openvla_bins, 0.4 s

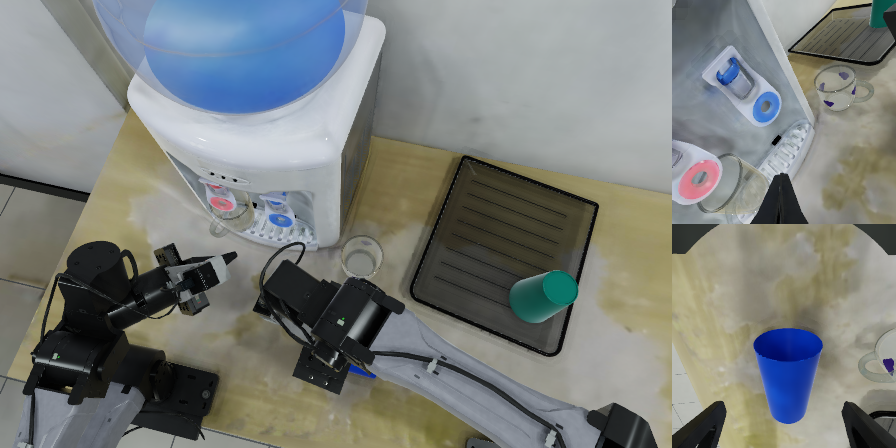R -8 173 664, -10 32 94, 37 -87 34, 91. L -163 50 669, 75 -37 55, 38 92 11, 0. Camera 806, 0 -35 -94

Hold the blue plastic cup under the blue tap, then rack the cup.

128 128 128 129 128 128 255 128 128 128 128 128 128 0
